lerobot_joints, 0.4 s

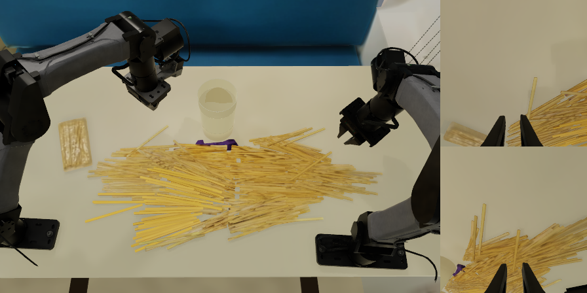R joints -2 84 59 -61 -11 45, 252 -369 92, 5 21 -98, -72 -66 -18, 19. L joints -42 129 117 -79 -1 -5, 326 113 86, 0 4 -100, -60 -80 -3, 18. Camera -176 -89 850, 45 2 -89, 5 -100 0
{"right_j1.pos": -1.9, "right_j2.pos": 83.6, "right_j3.pos": 58.7, "right_j4.pos": -61.5, "right_j5.pos": -11.3, "right_j6.pos": 45.4, "right_grip.pos": 20, "left_j1.pos": -42.2, "left_j2.pos": 129.0, "left_j3.pos": 117.1, "left_j4.pos": -78.7, "left_j5.pos": -0.9, "left_j6.pos": -5.3, "left_grip.pos": 20}

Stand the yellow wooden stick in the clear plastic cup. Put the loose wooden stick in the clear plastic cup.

{"right_j1.pos": -1.5, "right_j2.pos": 90.3, "right_j3.pos": 57.7, "right_j4.pos": -59.6, "right_j5.pos": -14.2, "right_j6.pos": 49.4, "right_grip.pos": 20, "left_j1.pos": -44.5, "left_j2.pos": 139.7, "left_j3.pos": 129.5, "left_j4.pos": -86.9, "left_j5.pos": 1.2, "left_j6.pos": -3.5, "left_grip.pos": 20}
